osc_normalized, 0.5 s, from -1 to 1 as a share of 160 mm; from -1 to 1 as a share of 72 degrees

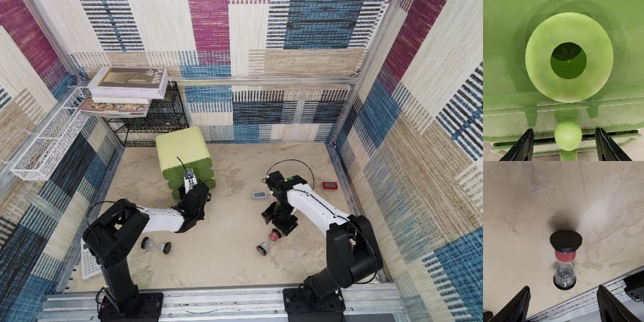R 221 -196 99, -12 11 -99, -71 -71 1, 70. L 421 137 108, 91 25 -33, 25 -97 -3, 60. Camera -109 -60 904, 63 -2 -78, -3 -100 0

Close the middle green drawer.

[0.000, 0.000, 0.000, 0.000, 0.000, 0.000, -0.50, -0.001, -0.003, 0.000, 0.000, 0.000, 0.000, -0.28]
